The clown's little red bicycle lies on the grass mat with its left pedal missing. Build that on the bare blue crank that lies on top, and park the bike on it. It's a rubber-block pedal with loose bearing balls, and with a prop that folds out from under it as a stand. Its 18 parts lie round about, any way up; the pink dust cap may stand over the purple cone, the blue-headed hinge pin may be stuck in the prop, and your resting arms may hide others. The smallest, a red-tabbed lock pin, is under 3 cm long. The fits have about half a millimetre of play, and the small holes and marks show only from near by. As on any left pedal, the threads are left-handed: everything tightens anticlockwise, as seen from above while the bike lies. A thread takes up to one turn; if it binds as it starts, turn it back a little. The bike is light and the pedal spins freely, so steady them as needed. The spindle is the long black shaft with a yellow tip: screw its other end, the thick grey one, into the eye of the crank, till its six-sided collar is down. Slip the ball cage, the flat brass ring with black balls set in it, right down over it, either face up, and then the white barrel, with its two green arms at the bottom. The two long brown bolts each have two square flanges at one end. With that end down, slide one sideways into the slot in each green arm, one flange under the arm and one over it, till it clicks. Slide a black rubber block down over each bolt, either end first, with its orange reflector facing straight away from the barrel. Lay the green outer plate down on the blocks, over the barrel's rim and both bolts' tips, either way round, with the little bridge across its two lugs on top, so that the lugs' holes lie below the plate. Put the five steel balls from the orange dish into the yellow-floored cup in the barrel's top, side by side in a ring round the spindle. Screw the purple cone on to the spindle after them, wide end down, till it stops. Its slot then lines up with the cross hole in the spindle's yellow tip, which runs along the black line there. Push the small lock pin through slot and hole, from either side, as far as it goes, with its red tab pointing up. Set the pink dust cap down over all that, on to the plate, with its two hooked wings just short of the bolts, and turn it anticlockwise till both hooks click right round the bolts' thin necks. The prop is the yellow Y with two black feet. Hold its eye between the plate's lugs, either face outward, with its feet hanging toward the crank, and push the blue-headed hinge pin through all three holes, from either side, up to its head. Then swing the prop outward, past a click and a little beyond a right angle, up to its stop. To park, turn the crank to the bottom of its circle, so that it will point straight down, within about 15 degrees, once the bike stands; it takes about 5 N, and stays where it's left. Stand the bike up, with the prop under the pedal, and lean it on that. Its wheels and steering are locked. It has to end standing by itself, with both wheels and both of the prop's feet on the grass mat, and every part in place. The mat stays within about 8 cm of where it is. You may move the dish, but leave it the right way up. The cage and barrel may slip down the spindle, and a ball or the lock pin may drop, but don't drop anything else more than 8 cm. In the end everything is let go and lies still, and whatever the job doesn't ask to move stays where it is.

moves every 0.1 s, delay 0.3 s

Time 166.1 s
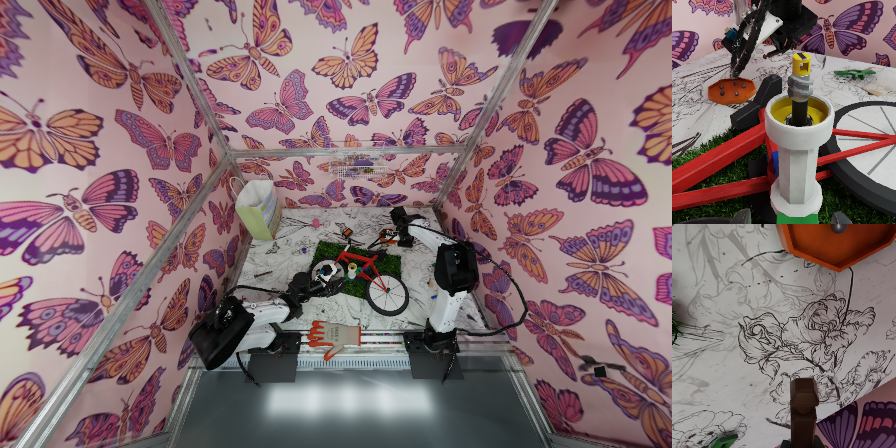C550 R586698384539588527524462589007 L505685335586516549549502413037

R470465487523506508494
R475467494521505507494
R475467492521505509494
R475469488522505511494
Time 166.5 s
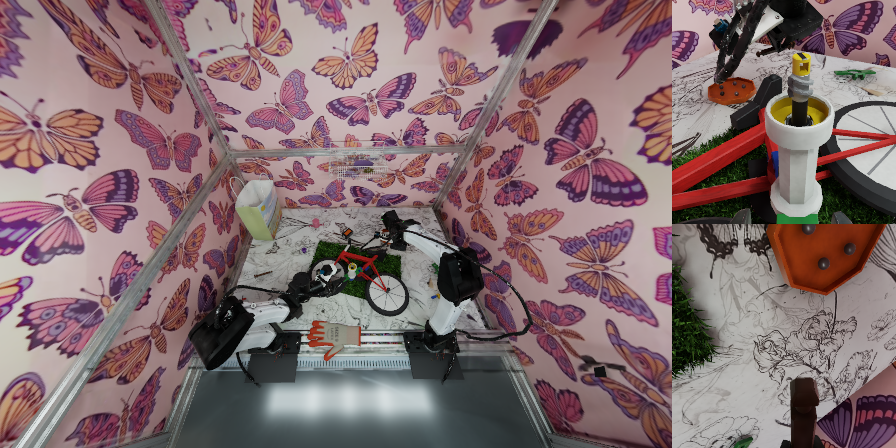C550 R575693379537584539526450583007 L505685335586516549549502413037

R474469484522505511494
R468466481524504514494
R469465482525505517494
R475468484523506516494
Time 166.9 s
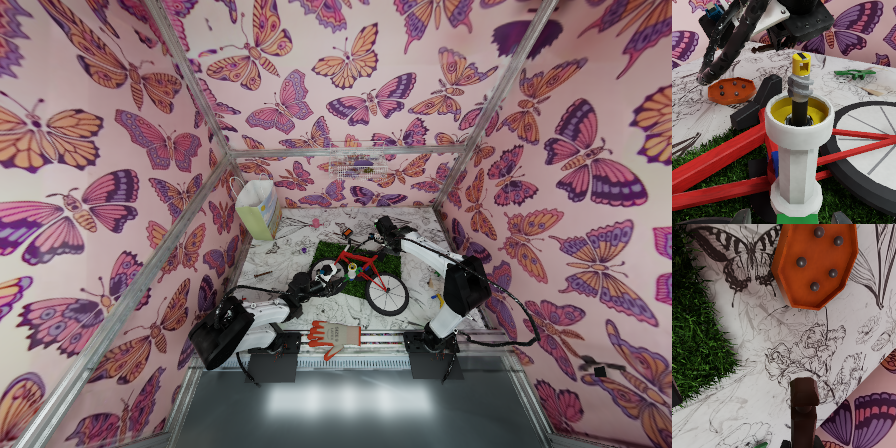C550 R566689374533580550529441576007 L505685335586516549549502413037

R476468482523506518494
R475469479523506520494
R480472482520505519494
R481471480520505522494
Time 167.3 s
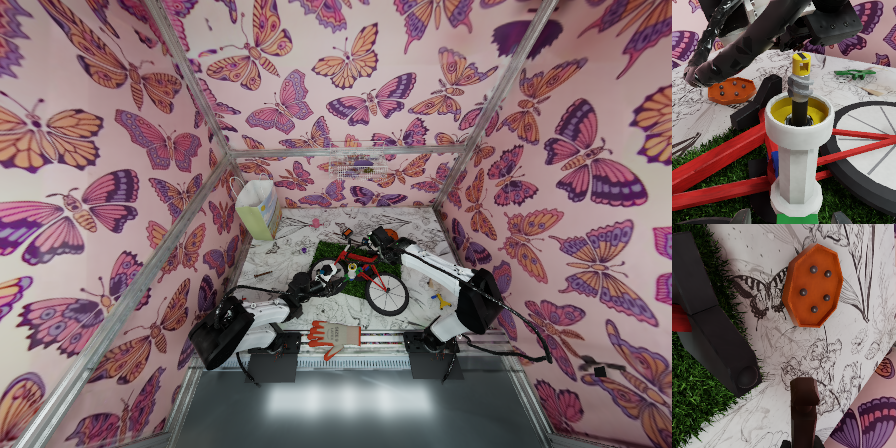C550 R556684366525575561535434566007 L505685335586516549549502413037

R480471478521505525494
R486474483518505521494
R483473481518504524494
R483473480518505527494
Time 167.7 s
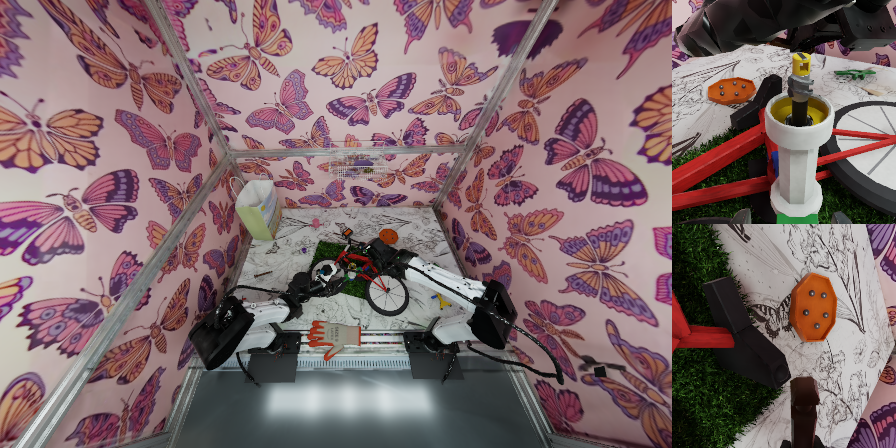C550 R549681357516569571544431558007 L505685335586516549549502413037

R484476472517504530494
R483475469517503533494
R487475472515504535494
R488477473513504536494
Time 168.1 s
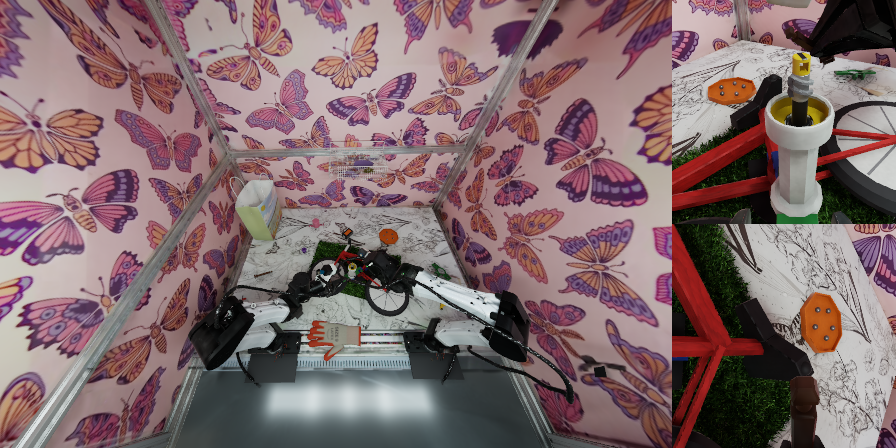C550 R545679350507563577552432551007 L505685335586516549549502413037

R488479476511504538494
R486480477509503539494
R484482483507502540494
R480482487506500540494
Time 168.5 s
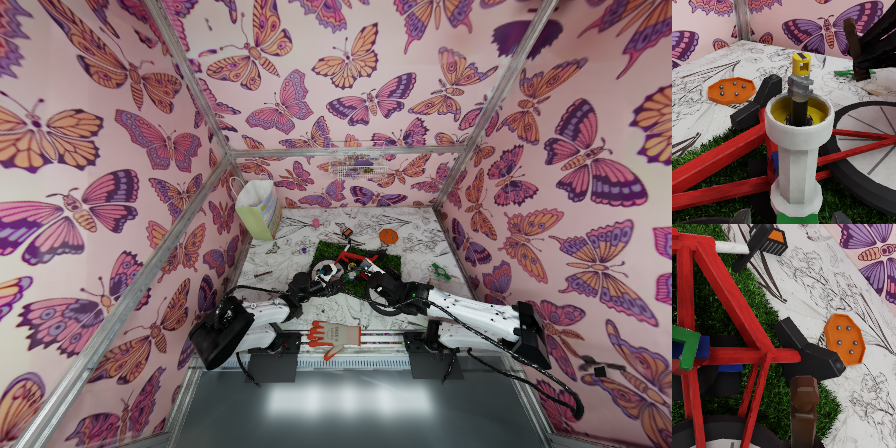C550 R539677337488554583568443547007 L505685335586516549549502413037

R477483493505499541494
R473483497504498541494
R472489502504496542494
R471493505503494543494
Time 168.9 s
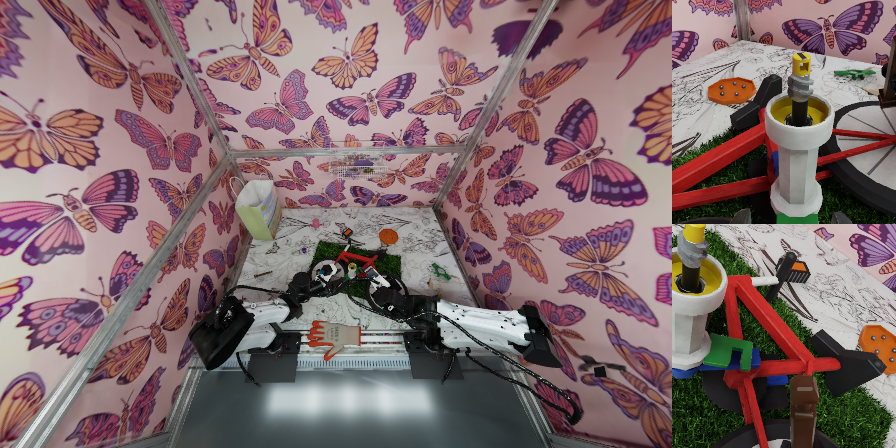C550 R536678330473546585579461547007 L505685335586516549549502413037

R476489505503495536494
R482485508503496529494
R484479509504497525494
R490484510504498521494
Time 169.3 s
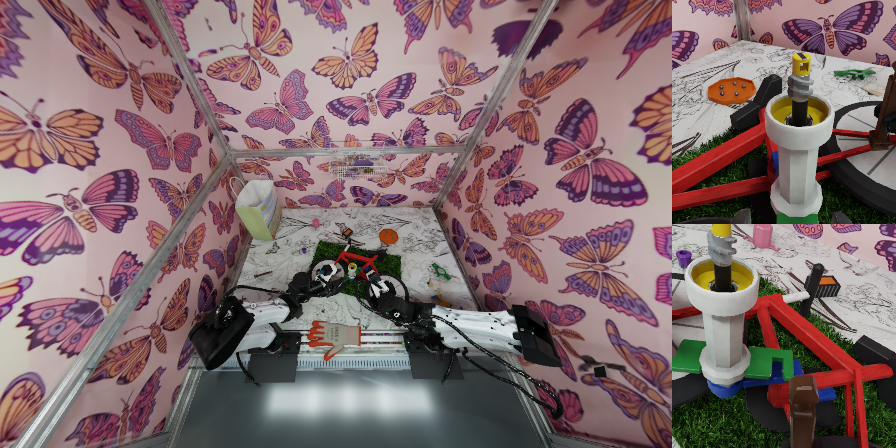C550 R532686329460538584585481549007 L505685335586516549549502413037

R492489508503498517494
R491484508503498515494
R490480509504499513494
R490478509504499512494
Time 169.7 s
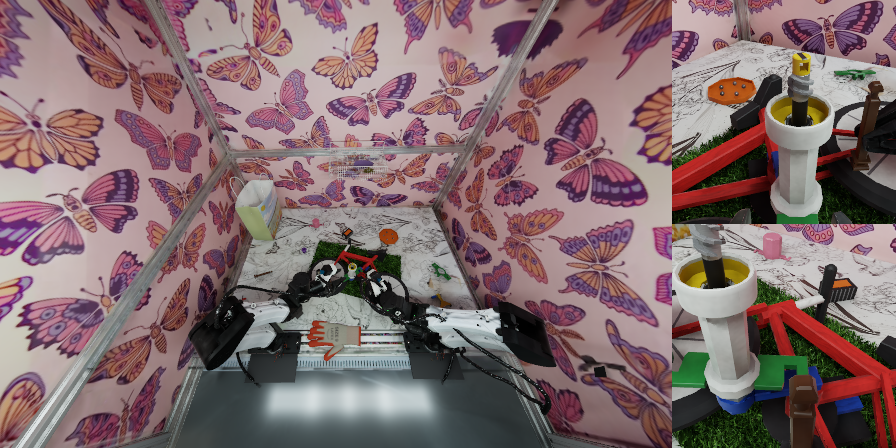C550 R530689332455533583586491550007 L505685335586516549549502413037

R490479510504499511494
R490477511504499511494
R490476510505499511494
R490473507505499511494
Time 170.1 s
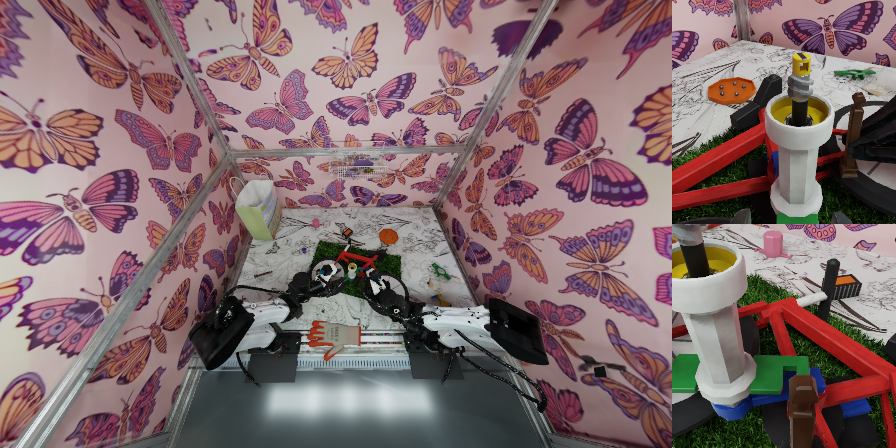C550 R529691333454533583586494550007 L505685335586516549549502413037

R490471505505499511494
R491471505505499511494
R491472504505499511494
R492473504505500510494
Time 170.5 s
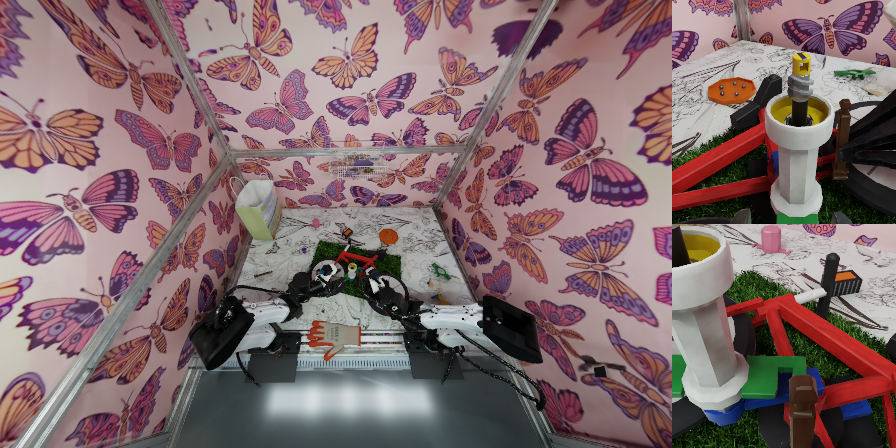C550 R529692335454534582586494550007 L505685335586516549549502413037

R493475503505500510494
R495480503504500508494
R498487501503500505494
R499495501
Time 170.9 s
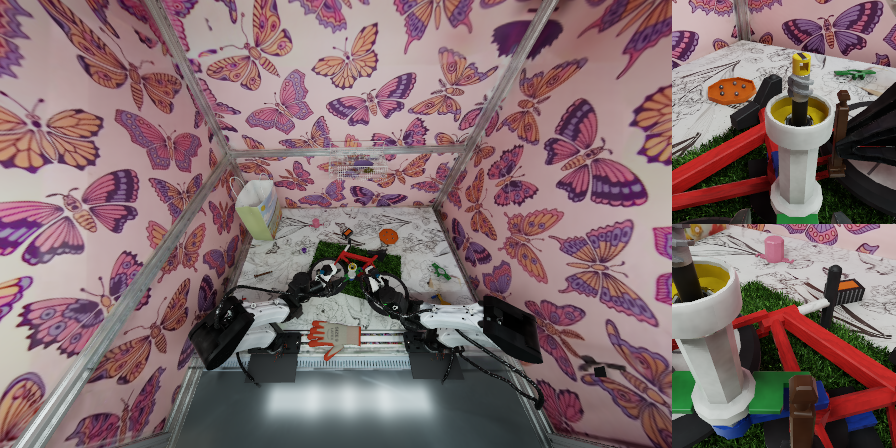C550 R528690336453532582586496550007 L505685335586516549549502413037

R500499500
hold
R501503500
R501503500
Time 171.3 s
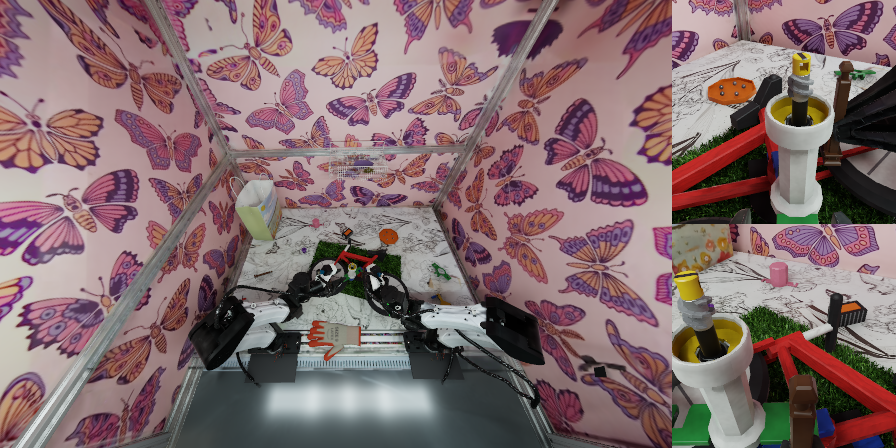C550 R526685337451525584586501550007 L505685335586516549549502413037

R501502500
R501502500
R501502500
R501502500
R501502500
R501502500
R500502501 L506498504500499499500
R499501502 L512496507500498498500
R498501503 L518497508
R497502504 L521494509501500497500
R497503503 L519490510502500496500
R497503502 L516490509502500496500
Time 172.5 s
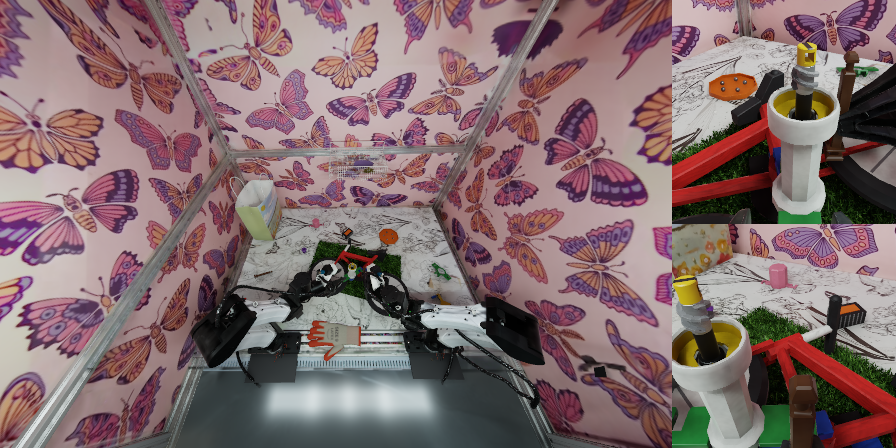C550 R526684337451525584587501550007 L506686336585517549550501413037

R496500501 L513490507502500497500
R496499502 L513491506501500497500
R496498502 L512492507
R496498502 L513494507
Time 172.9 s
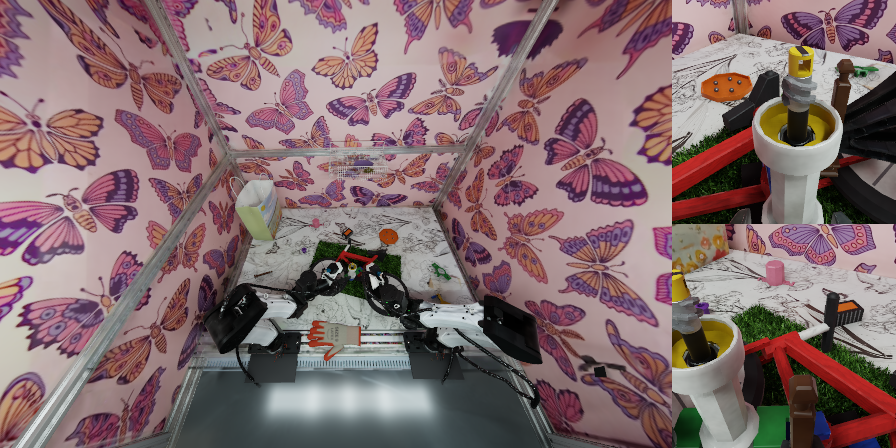C550 R526685338452526584587499550007 L511687337586518549549500413037

R495498502 L513495507
R496498501 L511494506
R496497501 L509493505
R496496501 L506492504
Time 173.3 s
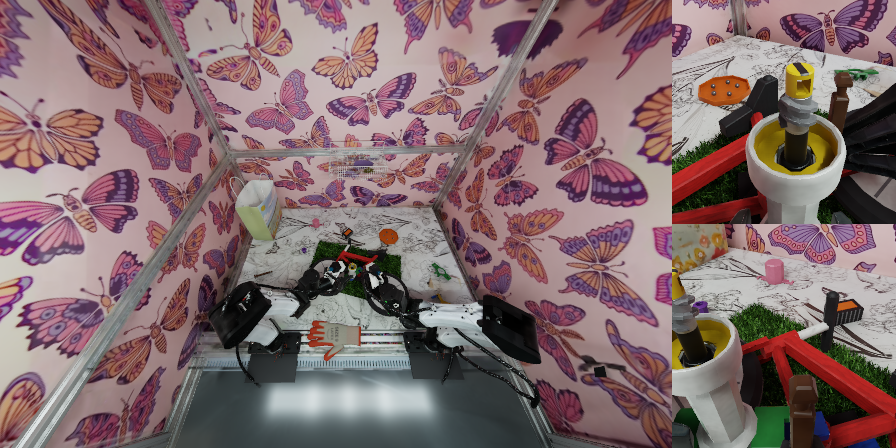C550 R526686338452526584587499550007 L513687338586518548549500413037

R496496501 L506492503
R497497501 L506493503
R498498500 L506493503
L505494502
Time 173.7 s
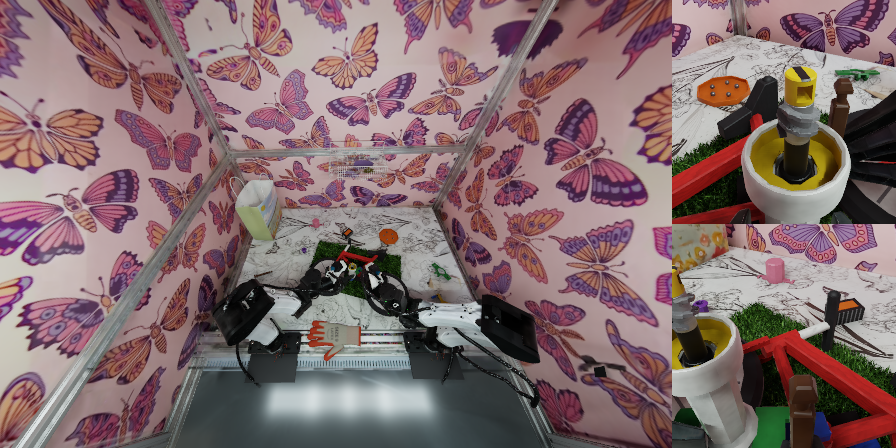C550 R526686338452526584587499550007 L514687339586518549549500413037

L502496501
L501498501
hold
hold
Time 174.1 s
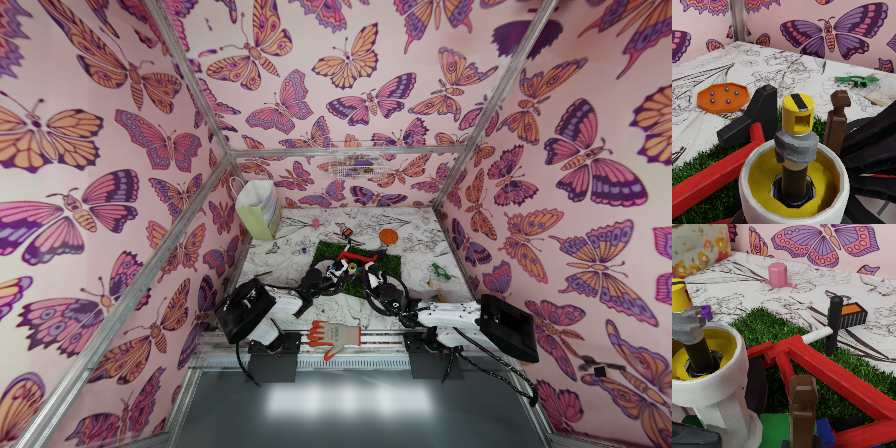C550 R525685339451525584586500550007 L515686340586516549549500413037

hold
hold
L499501500500500501478
L500501500500500501478
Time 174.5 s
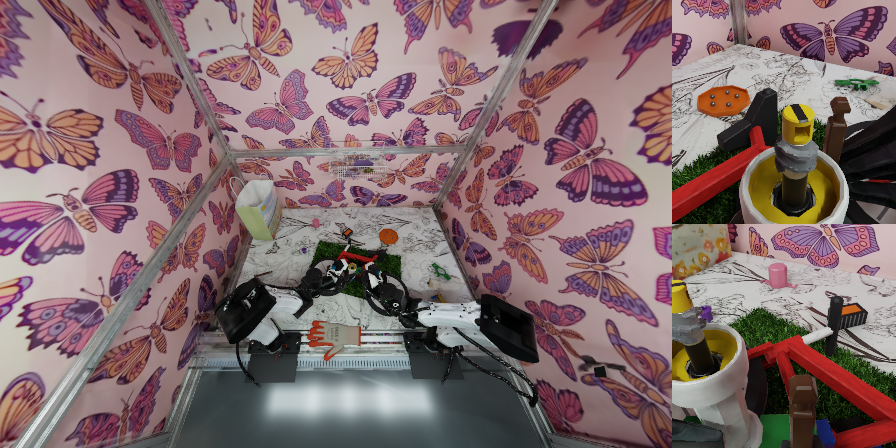C550 R525685339451525584586500550007 L516685340586515549550500413037

L500501499500500501487
L500501499500500501494
L499501500500500501494
L499501500500500501494
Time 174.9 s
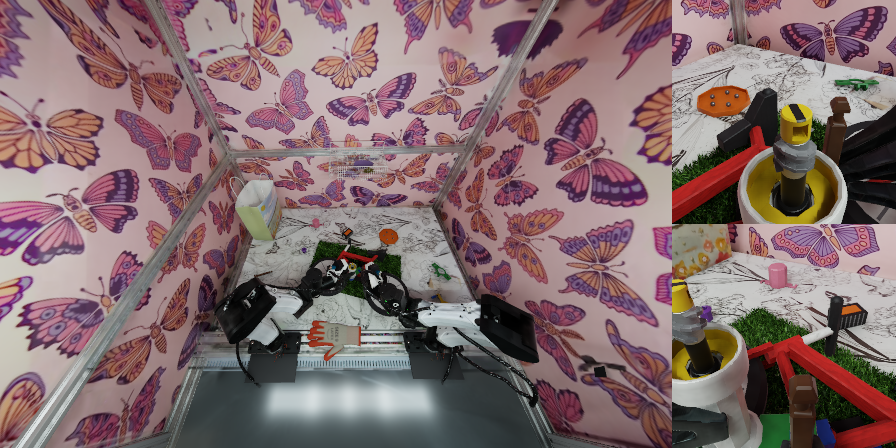C550 R525685339451525584586500550007 L516685340586515549549500413022

L499501500500500501504
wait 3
R500502500500501498494
R500503501499502497494
R499503503500502498494
R499502504
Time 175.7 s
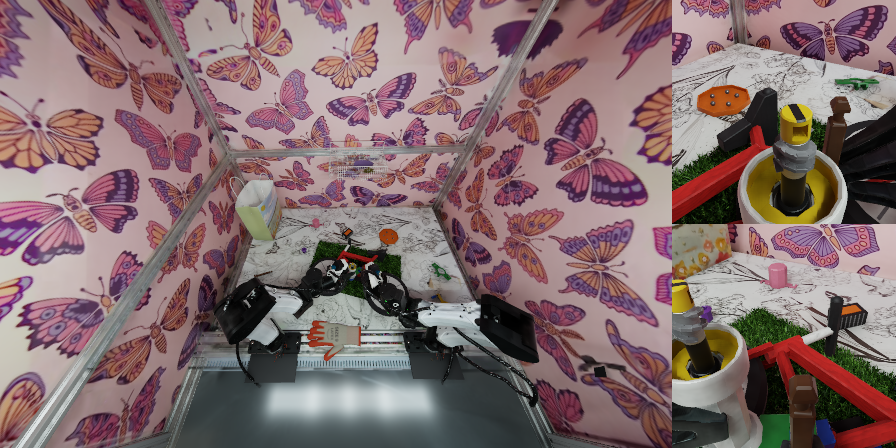C550 R525685339451525584586500550007 L516685340586515549549500413022

R500502504
R500501504
R501502503
R501501501
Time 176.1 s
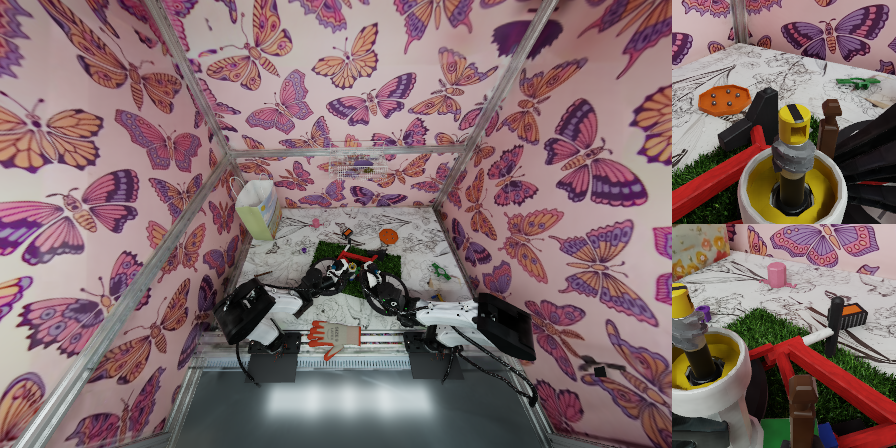C550 R524685339452526584587500550007 L515685340586515549550500413022

R501501501
R501502501
R501502501
R501501501
R501501500
R501501500
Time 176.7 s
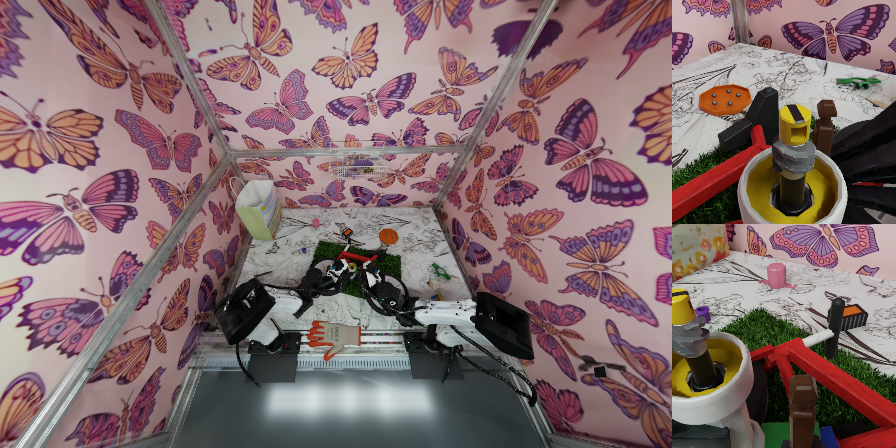C550 R524685340452526584587499549007 L515685340586515549550500413022

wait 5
R500502501499500499494
R498502502499499499494
R497502505
R495502507
R495502507
R495502507
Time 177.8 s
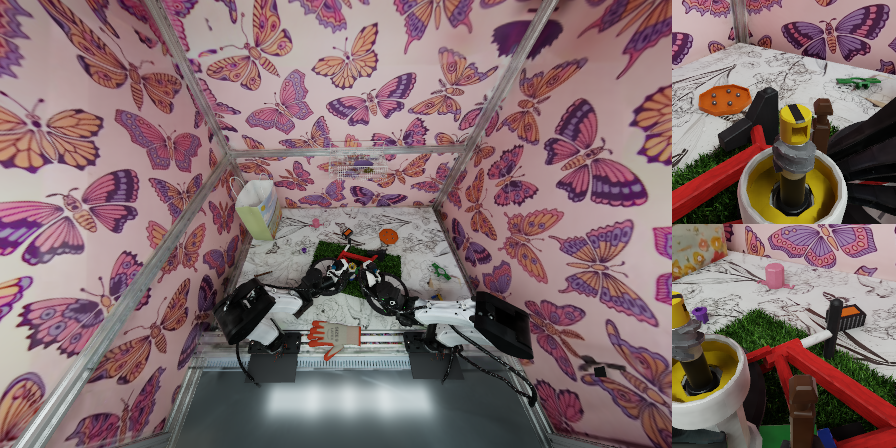C550 R524685341453526584587499549007 L515685340586516549550500413022

R496502507
R496502507
R497502505
R498502502
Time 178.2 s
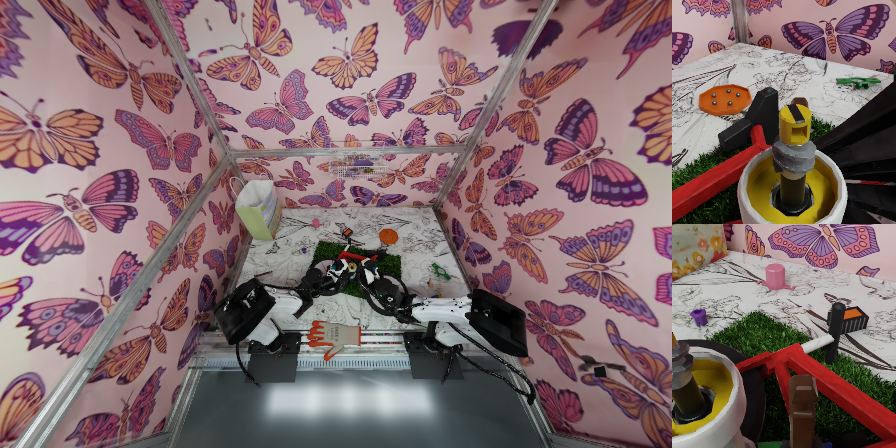C550 R523685343453526584587499549007 L515685340586516549550500413022

R498502501
R499502501
R499502501
R499502501
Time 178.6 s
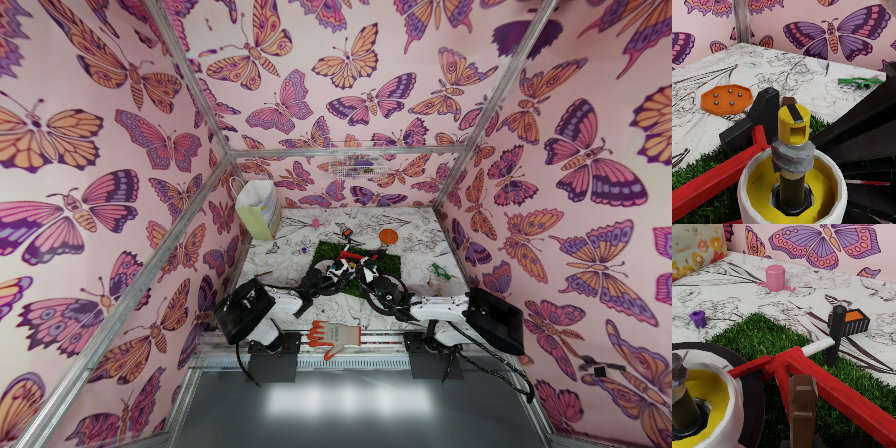C550 R522685344453526584587499549007 L515685340585516550550500414022

R499502501
R499502501
R500502501
R500502500 L501501498
R500502500 L501500498
R500502500 L501501498
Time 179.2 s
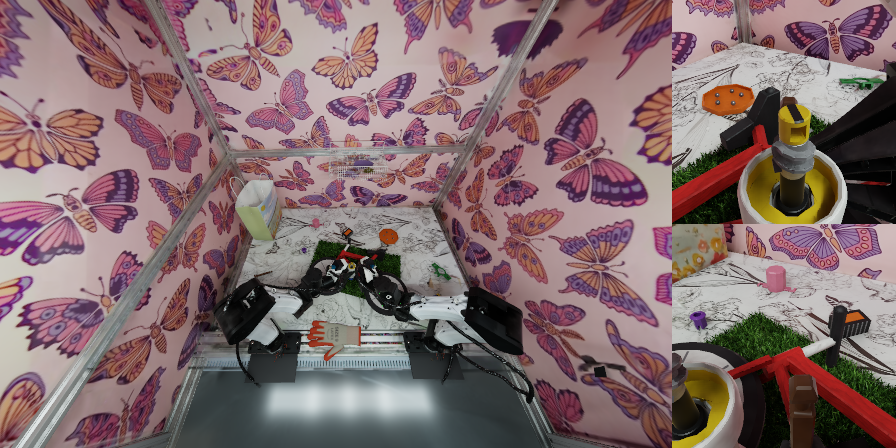C550 R522685344452526584587499550007 L515685340585516550551500414022

L501500498
L501501498
R500502500 L501500498
L501500498
L501500498
R501502500499500499518 L501500498
R501502500499501499518 L501500498
R501502499499500499514
R499497498
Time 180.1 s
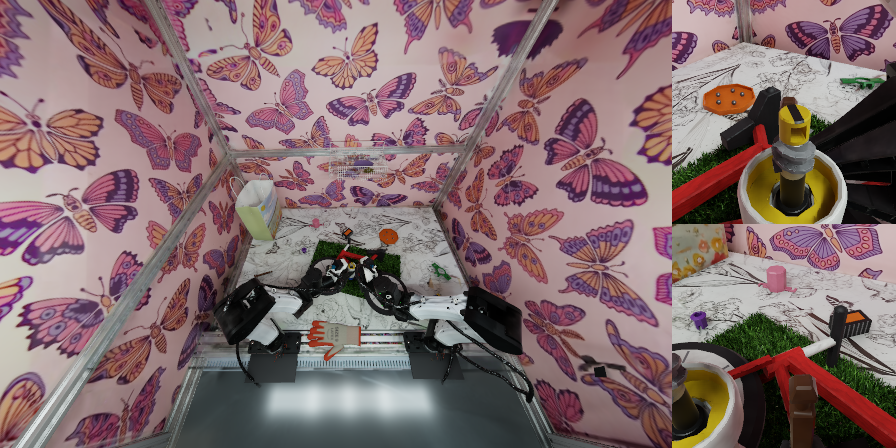C550 R522685344452526584587499550007 L515685341585516550551500414022

R498494499
R498493499
R498493499
R499494499
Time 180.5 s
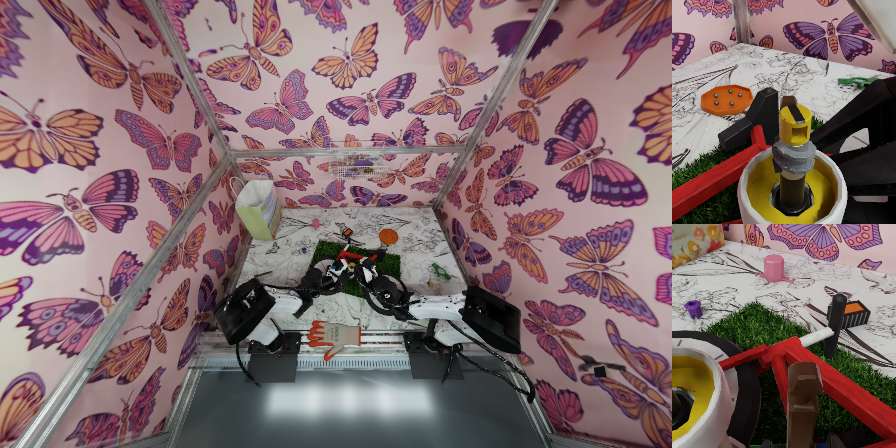C550 R522688345453529583587497550024 L515685340585515550550501414022

R500494499
R500496500
R500498500
hold
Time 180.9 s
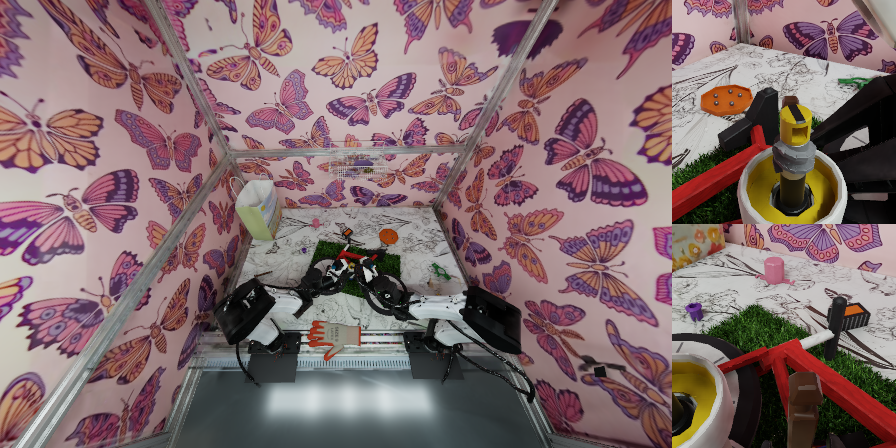C550 R522687345453529583587498550024 L515685340585515550550501414022

hold
R504502494499501498500
R509505488498501497500
R504499481500493499500
R500496478501486502500
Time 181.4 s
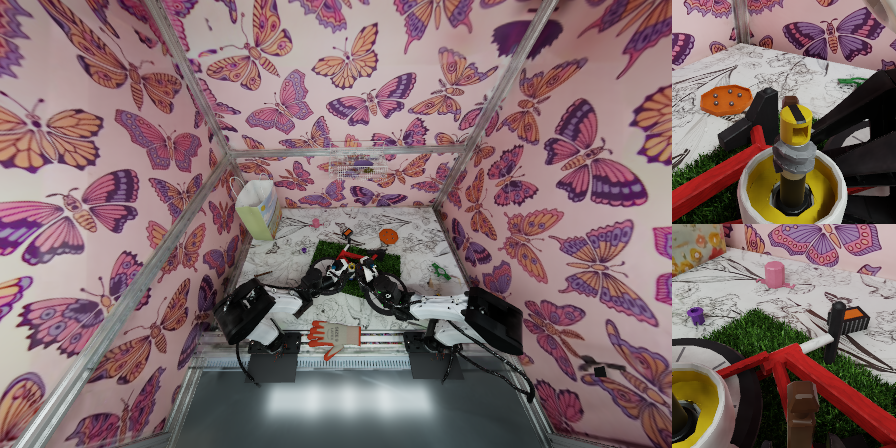C550 R522686345453528584587498550024 L515685340585515550550501413022

R498499479502479503500
R495500481503474503500
R496500485504472504505
R494498486505469505505
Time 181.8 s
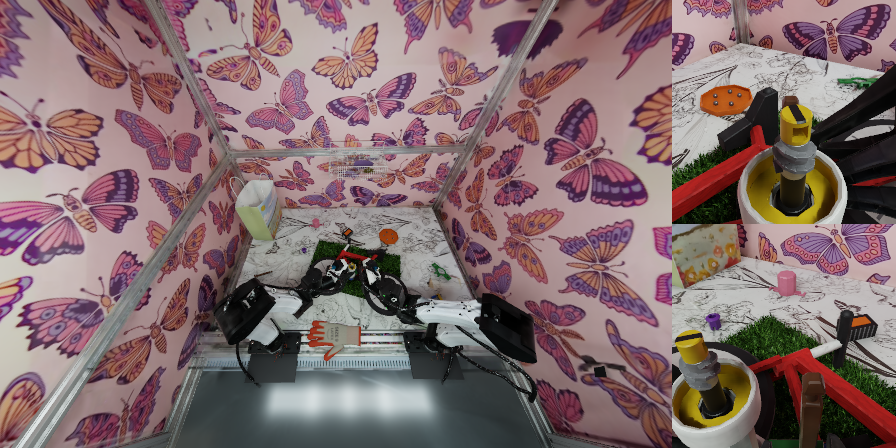C550 R522682340446525580583500556024 L515685340585515550550501413022

R493497485506467506505
R493496484507465506500
R493499484507464506500
R494502483507463505500
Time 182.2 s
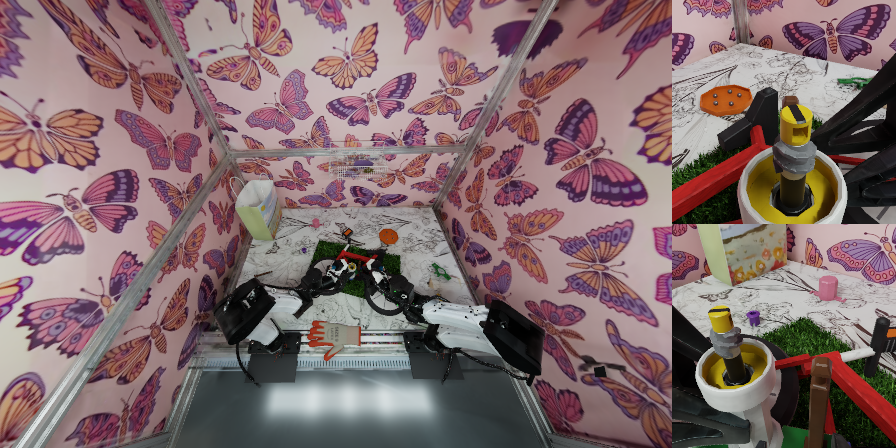C550 R523682339431521569571502570028 L515685340585515550550501413022

R495503481507464505500
R496500481507466505500
R497497486507468506505 L495500507499491500500
R498496492506470506505 L491501514499483499500
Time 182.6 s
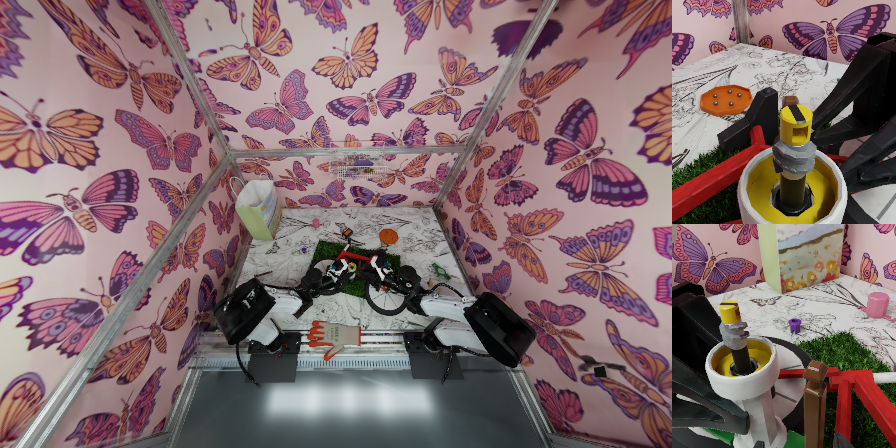C550 R525683340413514546547504588030 L515685340585515550550501413022

R500500495505471506500 L490501514499476499500
R501503494504471505500 L488501514499472499500
R501504493504471505500 L488501513499470500500
R501504493503471505500 L486502513499470500500
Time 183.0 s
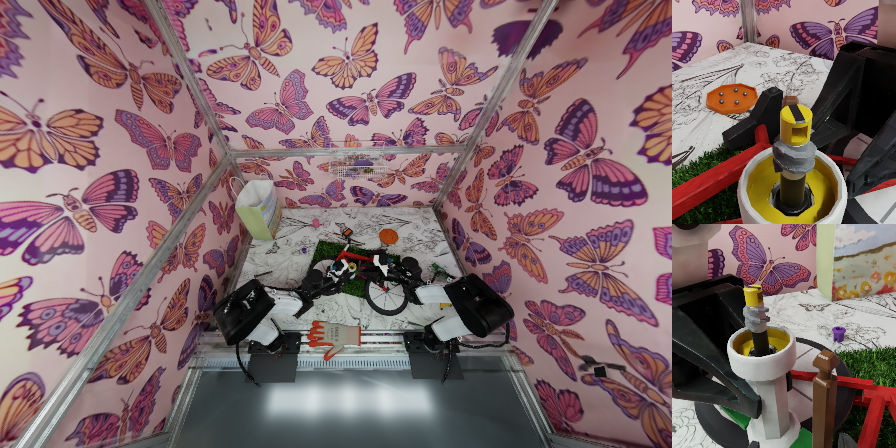C550 R525683341403508523523503597034 L515685340583515554555500416022

R502504491502478504500 L486502512499470500500
R503505489501485502500 L486502512499470500500
R503505488499491501500 L487503513499469500500
R503506491498495500500 L487503514499469501500
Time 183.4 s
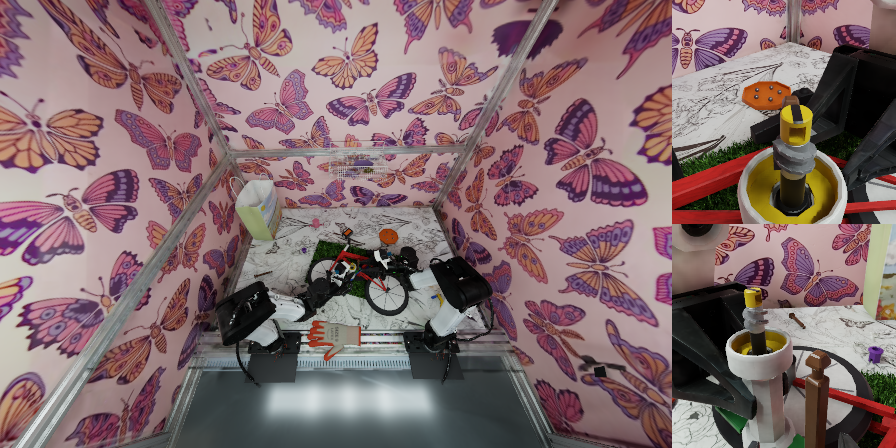C550 R524683343400502499499500600034 L515685340569515570571500430022

R502507495497497500500 L487504513499469501500
R502508497496498499500 L487504511499469501500
R502508498496499499500 L487505510499470501500
R502505498497500499500 L487506509499470502500
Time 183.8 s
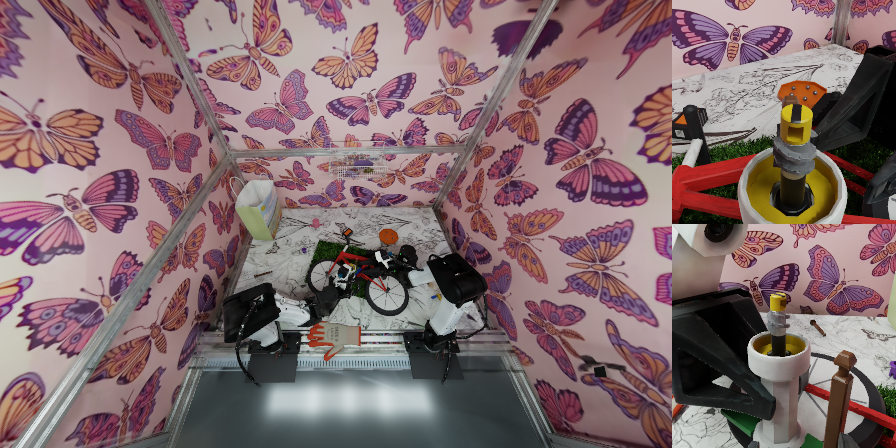C550 R525682341401500490490496599034 L514685339552515584585500447022

R501505499 L487507508499470502500
R501504499 L487508507499470503500
R501504499 L485509506499471504500
R500503499 L484511505499471505500
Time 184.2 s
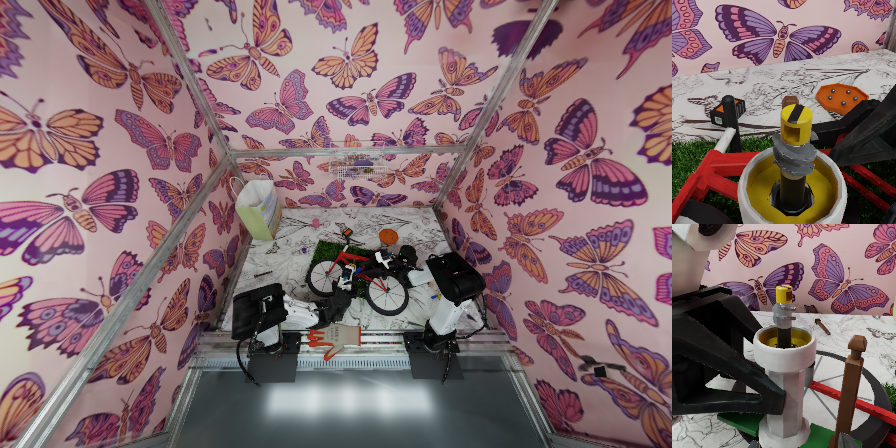C550 R525683341401500488488497599034 L514685339532516594595500468022

R500502499 L488509505500477504500
L491507504501482503500
L494506504501487503500
L496504505501490502500
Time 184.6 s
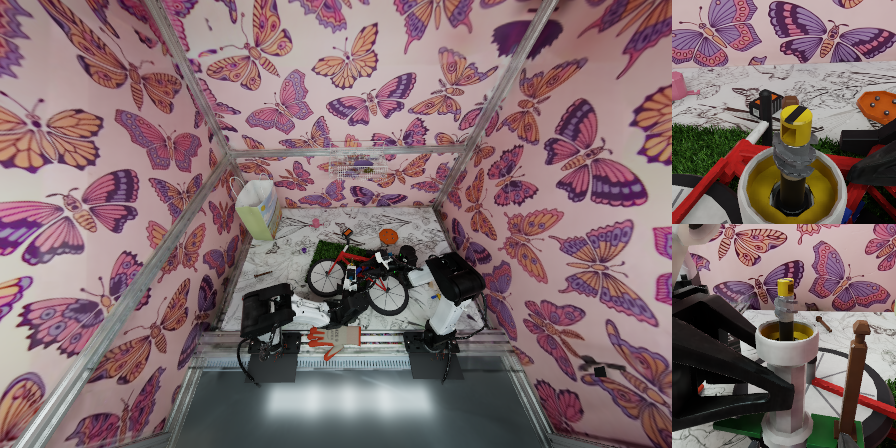C550 R525684340401500488488500599034 L514685339509517598600499491022

L498503505501490502500
L499502505501490501500
L501501505501490501500
L501500505501490500500
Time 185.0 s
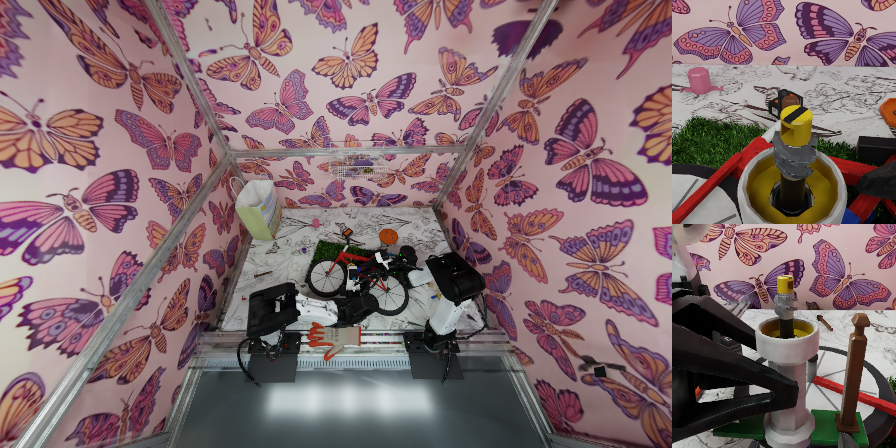C550 R525684340401500488488500599034 L514685339499516599600499501022

L499501504501493500500
L498501504501495501500
L497501503501496501500
L498501504502496501500
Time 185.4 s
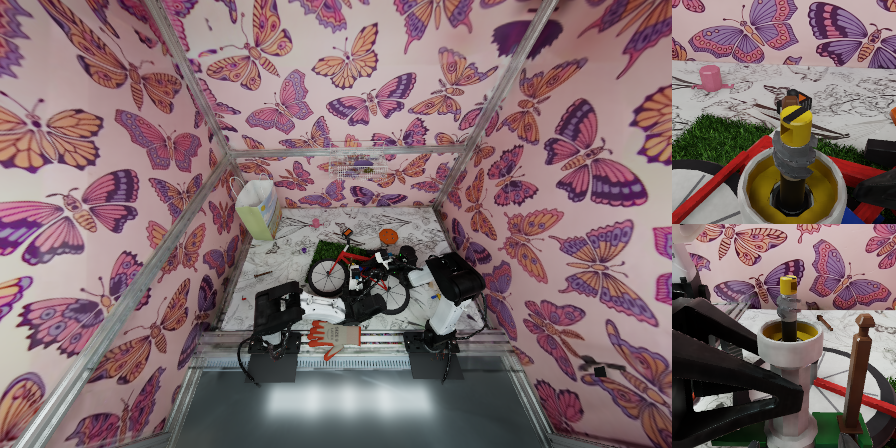C550 R525684340401500488488500599034 L515685340492517598600500508022

L498501504502497501500
L498501504502497501500
L499501503
L500501502
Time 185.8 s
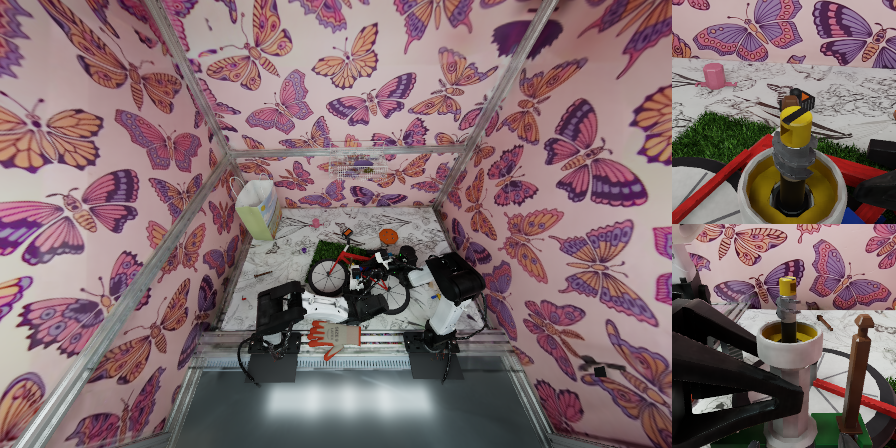C550 R525684340401500488488500599034 L515685340491517598600499510022

L499501502
L499501502
hold
hold
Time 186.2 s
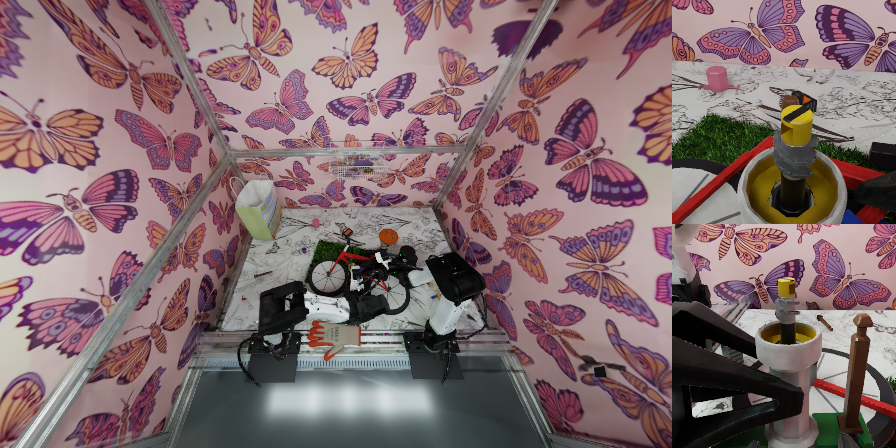C550 R525684340401500488488500599034 L515685340489516598599499511022

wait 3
L499501501499500500517
L499501501499500500517
L499499500500500500512
L500495498
L500494497
